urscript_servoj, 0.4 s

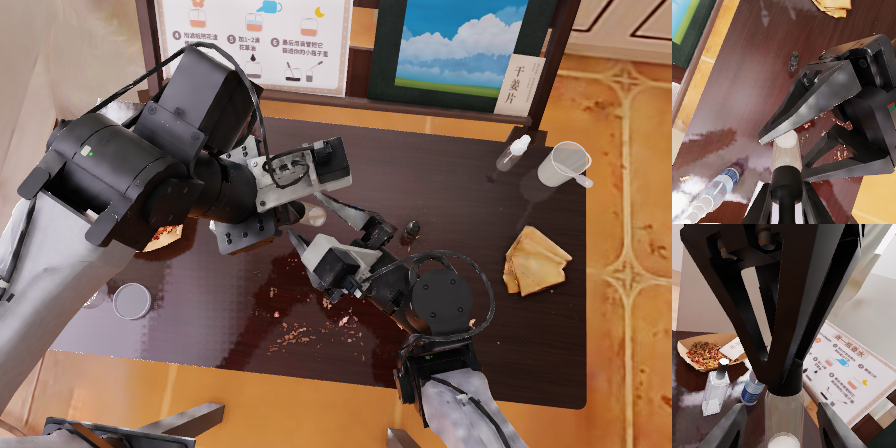R joints 19 89 26 61 -38 -26, 329 -1 178, 54 84 -2, 78 -49 40, 53. L joints -24 97 99 -70 20 39, 325 22 217, 16 -43 -89, -93 -38 2, 22. Camera 179 -53 760, 24 3 -97, 14 -99 0
servoj([0.3348, 1.5542, 0.4568, 1.0676, -0.6716, -0.4467]) # right
rq_move(108) # right
servoj([-0.4253, 1.7014, 1.7247, -1.2251, 0.3444, 0.6882]) # left
rq_move(195) # left

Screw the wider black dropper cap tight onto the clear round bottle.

servoj([0.3348, 1.5542, 0.4568, 1.0676, -0.6716, -0.4457]) # right
rq_move(105) # right
servoj([-0.4258, 1.7151, 1.7478, -1.2449, 0.3507, 0.7016]) # left
rq_move(211) # left
